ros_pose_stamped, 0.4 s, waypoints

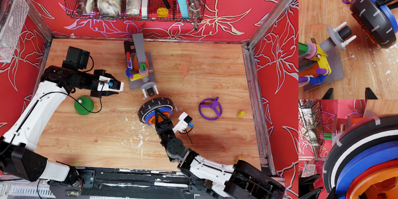R 264 -59 149, 91 39 -11, -7 -12 -99, 24. L 342 112 221, 19 -68 -71, -93 11 -35, 37. Camera 24 -38 890, 38 2 -93, 5 -100 -1
right_pose: {position: {x: 0.2644, y: -0.0586, z: 0.1487}, orientation: {x: -0.640, y: 0.381, z: -0.391, w: 0.541}}
right_gripper: {position: 0.0245}
left_pose: {position: {x: 0.3423, y: 0.1124, z: 0.2209}, orientation: {x: 0.567, y: -0.730, z: 0.354, w: 0.145}}
left_gripper: {position: 0.0367}

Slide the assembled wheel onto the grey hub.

right_pose: {position: {x: 0.2694, y: -0.0609, z: 0.1892}, orientation: {x: -0.575, y: 0.396, z: -0.397, w: 0.596}}
right_gripper: {position: 0.0000}
left_pose: {position: {x: 0.3430, y: 0.1125, z: 0.2212}, orientation: {x: 0.567, y: -0.730, z: 0.352, w: 0.145}}
left_gripper: {position: 0.0376}
